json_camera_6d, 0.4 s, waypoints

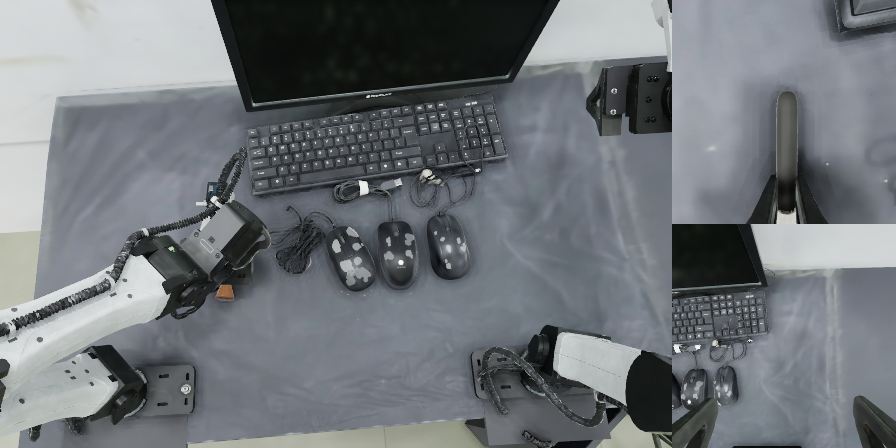R 338 -139 584, -2 -20 98, 100 -6 1, 94. L -172 47 831, 1 -9 100, 100 2 -1, 13. Camera 821, 0 -31 -95
{"right": {"position": [0.338, -0.139, 0.584], "rotation": [-0.061, -0.978, -0.200, 0.998, -0.063, 0.006], "gripper": 0.094}, "left": {"position": [-0.172, 0.047, 0.831], "rotation": [0.017, -0.996, -0.087, 1.000, 0.018, -0.009], "gripper": 0.013}}

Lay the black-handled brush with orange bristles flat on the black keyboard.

{"right": {"position": [0.338, -0.139, 0.583], "rotation": [-0.061, -0.978, -0.200, 0.998, -0.063, 0.006], "gripper": 0.094}, "left": {"position": [-0.173, 0.032, 0.794], "rotation": [0.038, -0.987, -0.158, 0.997, 0.047, -0.059], "gripper": 0.000}}
